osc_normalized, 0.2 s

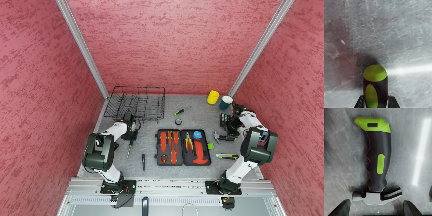R 314 -400 78, 0 1 -100, -100 6 0, 65. L 297 271 25, 14 -2 -99, -13 -99 0, 26. Camera -113 58 898, 62 0 -78, 1 -100 1

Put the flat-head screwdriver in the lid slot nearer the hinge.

[0.000, 0.000, 0.000, 0.000, 0.000, 0.000, -0.29, 0.010, -0.002, 0.089, -0.001, -0.006, 0.001, 1.00]
